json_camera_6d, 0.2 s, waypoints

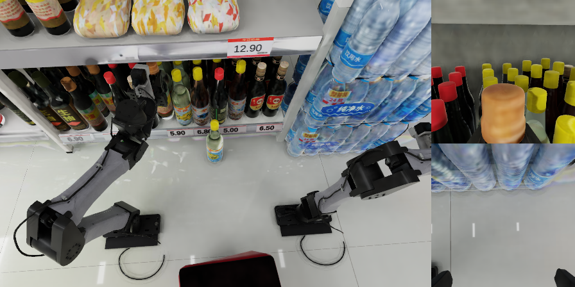R 593 55 763, -4 1 100, 100 -4 4, 92. L -181 -206 716, 13 -94 32, 99 12 -5, 31. Camera 787, 0 -47 -88
{"right": {"position": [0.593, 0.055, 0.763], "rotation": [-0.038, -0.999, 0.009, 0.998, -0.038, 0.041], "gripper": 0.092}, "left": {"position": [-0.181, -0.206, 0.716], "rotation": [-0.011, -0.327, -0.945, 0.991, 0.119, -0.053], "gripper": 0.031}}

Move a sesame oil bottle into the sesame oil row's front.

{"right": {"position": [0.593, 0.055, 0.763], "rotation": [-0.038, -0.999, 0.009, 0.998, -0.037, 0.041], "gripper": 0.092}, "left": {"position": [-0.181, -0.207, 0.714], "rotation": [-0.022, -0.317, -0.948, 0.991, 0.115, -0.061], "gripper": 0.000}}
